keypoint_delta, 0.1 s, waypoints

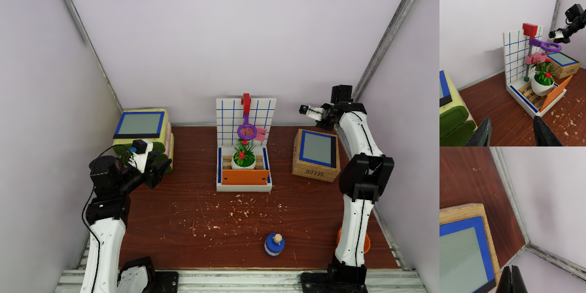R 429 702 714, 4 80 60, 35 -57 74, 0. L -189 576 423, 59 21 78, 80 0 -60, 46. Camera 883, -1 78 63, 100 1 0

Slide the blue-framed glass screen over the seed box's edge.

R519539510496510483493512486 L500500500504500495497501501
